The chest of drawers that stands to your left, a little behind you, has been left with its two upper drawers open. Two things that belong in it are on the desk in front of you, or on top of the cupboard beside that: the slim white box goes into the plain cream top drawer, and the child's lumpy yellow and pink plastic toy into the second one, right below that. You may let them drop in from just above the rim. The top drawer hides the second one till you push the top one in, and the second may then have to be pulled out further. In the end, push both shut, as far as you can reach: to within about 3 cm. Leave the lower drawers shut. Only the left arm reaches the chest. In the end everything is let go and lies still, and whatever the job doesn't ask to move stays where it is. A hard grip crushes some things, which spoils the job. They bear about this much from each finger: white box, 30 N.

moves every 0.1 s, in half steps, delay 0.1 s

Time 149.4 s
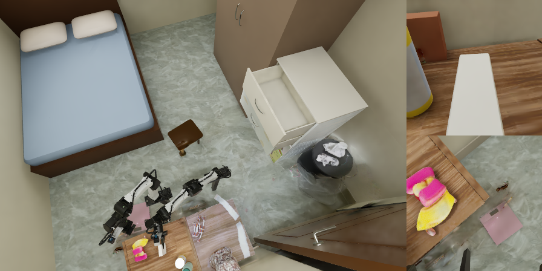C566 R378844241481585451406497533094 L433875216521519404402502478015

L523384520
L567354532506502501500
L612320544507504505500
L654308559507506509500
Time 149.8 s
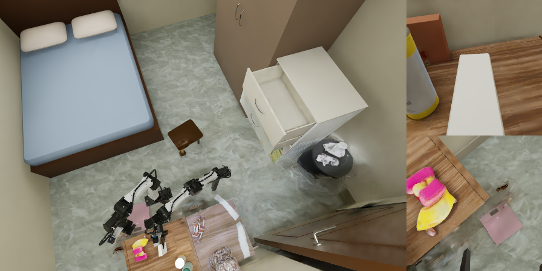C566 R378844241481585451406497533094 L435870218521523405402507480016

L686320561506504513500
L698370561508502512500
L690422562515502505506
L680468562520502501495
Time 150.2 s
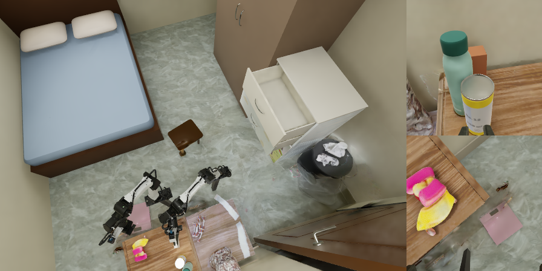C566 R378844241481585451406497533094 L464844225520526405402501480012

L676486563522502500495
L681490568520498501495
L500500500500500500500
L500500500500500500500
